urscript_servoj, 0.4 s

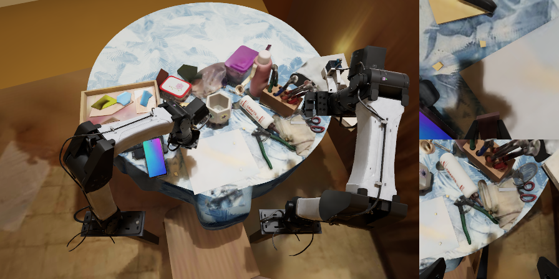R joints -13 78 97 -84 -7 -12, 274 -355 301, 44 2 -90, 0 -100 -2, 95. L joints -45 105 80 -57 -5 -33, 269 58 86, 16 -3 -99, -22 -98 -1, 19. Camera -127 -16 857, 48 -1 -88, -1 -100 1
servoj([-0.2344, 1.3553, 1.6923, -1.4711, -0.1191, -0.2110]) # right
rq_move(0) # right
servoj([-0.7916, 1.8372, 1.3890, -0.9928, -0.0889, -0.5757]) # left
rq_move(203) # left

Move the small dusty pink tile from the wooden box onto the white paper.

servoj([-1.0215, 1.9784, 1.5080, -0.9792, -0.1278, -0.7462]) # left
rq_move(255) # left
